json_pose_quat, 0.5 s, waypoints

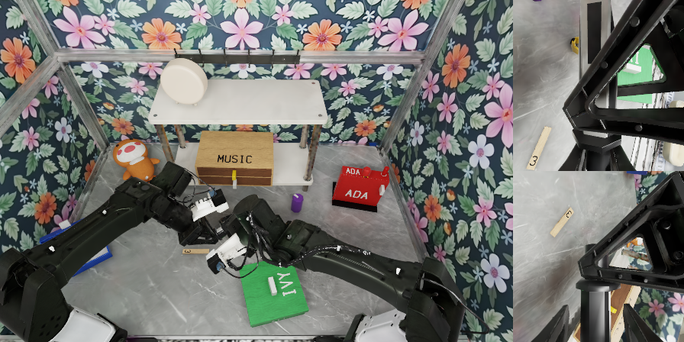R 250 23 199, 49 59 -64, 40 50 77, 51. L 235 65 183, -7 -64 -77, -89 -31 34, 21. Camera -130 -44 883, 64 -1 -76, 0 -100 1
{"right": {"position": [0.250, 0.023, 0.199], "rotation": [0.146, 0.301, 0.855, 0.398], "gripper": 0.051}, "left": {"position": [0.235, 0.065, 0.183], "rotation": [0.307, 0.795, -0.501, 0.151], "gripper": 0.021}}

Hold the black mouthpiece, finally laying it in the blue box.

{"right": {"position": [0.231, -0.004, 0.221], "rotation": [0.145, 0.317, 0.852, 0.391], "gripper": 0.057}, "left": {"position": [0.234, 0.066, 0.182], "gripper": 0.011}}
